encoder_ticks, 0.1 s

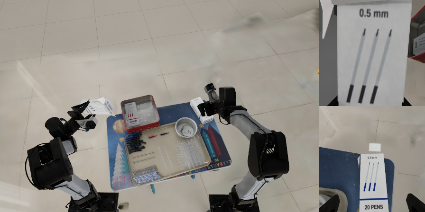R joints 7 99 65 -12 -11 -13, 457 -222 122, 65 28 -71, 40 -92 1, 93. L joints 29 93 30 60 61 70, 382 350 187, 85 -53 -3, -22 -31 -93, 62. Camera -124 13 966, 56 1 -83, 2 -100 0
2125,3177,2788,1906,1922,1903,93,2372,3103,2389,2728,2739,2847,62

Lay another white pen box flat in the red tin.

2116,3205,2775,1937,1903,1893,94,2371,3100,2383,2732,2743,2845,21
